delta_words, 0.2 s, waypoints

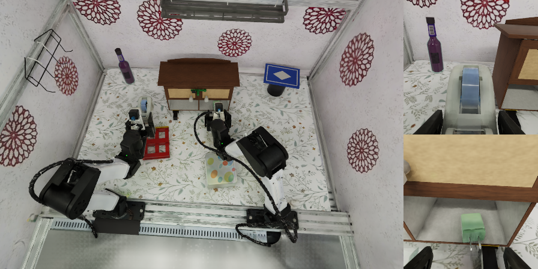R 82 864 566, -3 24 97, 100 -2 3, 72. L -232 779 492, 0 11 99, 100 -3 0, 57. Camera 935, 1 89 46, 100 -1 0

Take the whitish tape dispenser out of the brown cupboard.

R right 1 away 2 tipaway 1 cw 2 tipleft 1 close 1 L right 1 down 23 away 60 tipnear 2 cw 4 tipleft 2 close 10
